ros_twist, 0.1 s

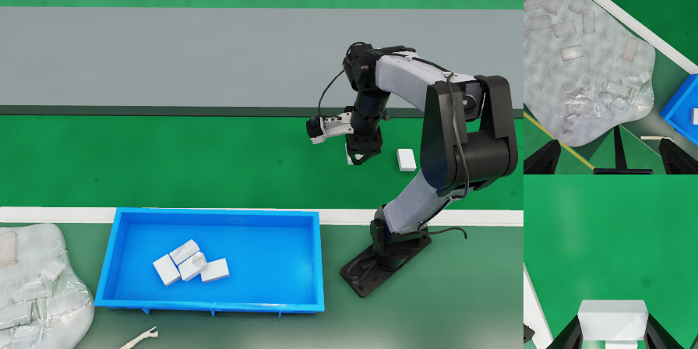R 206 -404 63, -2 1 -100, 80 -60 -2, 54. L 275 354 295, 44 0 -90, 1 -100 0, 92. Camera -88 72 800, 42 -32 -85, -60 -80 0

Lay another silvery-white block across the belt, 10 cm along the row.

right_twist: {linear: {x: -0.027, y: -0.056, z: -0.081}, angular: {x: 0.06, y: 0.07, z: -0.14}}
right_gripper: {position: 0.043}
left_twist: {linear: {x: 0.000, y: 0.000, z: 0.000}, angular: {x: 0.00, y: 0.00, z: 0.00}}
left_gripper: {position: 0.092}
